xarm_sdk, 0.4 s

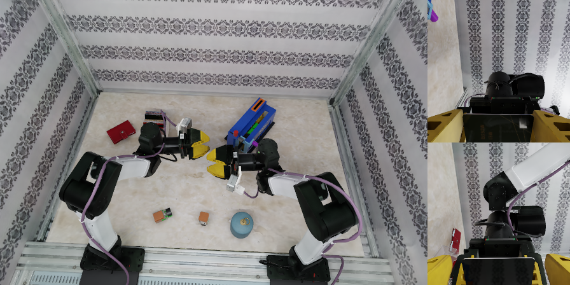R 268 -4 213, -8 100 0, 0 0 100, 71. L 339 14 212, 10 -99 0, 1 0 100, 53. Camera -121 -27 954, 53 2 -85, 5 -100 1
right.set_servo_cartesian([267.5, -3.6, 212.8, 90.0, 0.0, -175.3])
right.set_gripper_position(650)
left.set_servo_cartesian([338.7, 13.8, 212.3, 90.2, 0.8, 5.8])
left.set_gripper_position(482)

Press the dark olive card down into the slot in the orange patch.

right.set_servo_cartesian([268.4, -2.0, 212.7, 89.9, 0.3, -176.0])
right.set_gripper_position(637)
left.set_servo_cartesian([338.6, 13.8, 212.5, 90.2, 0.8, 5.8])
left.set_gripper_position(416)
